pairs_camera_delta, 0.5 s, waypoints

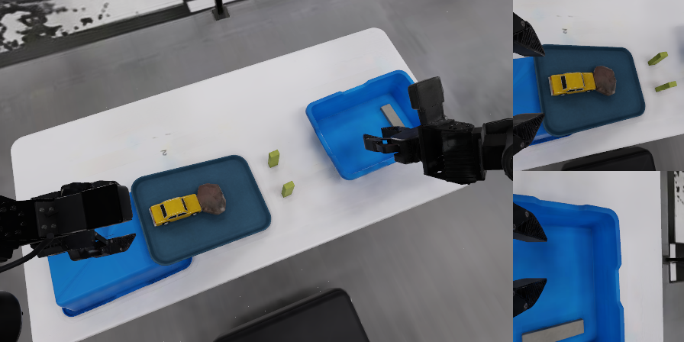R 287 -83 754, -22 -22 95, 93 -33 14, 43. L -228 78 544, 21 8 98, 21 97 -12, 65. Camera 817, 0 -35 -94

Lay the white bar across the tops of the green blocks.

R: position x=+97 y=-62 z=+42 rotation rx=-3.1 ry=+1.9 rz=+0.7 grip=+1 | L: position x=+0 y=+0 z=+0 grip=+1
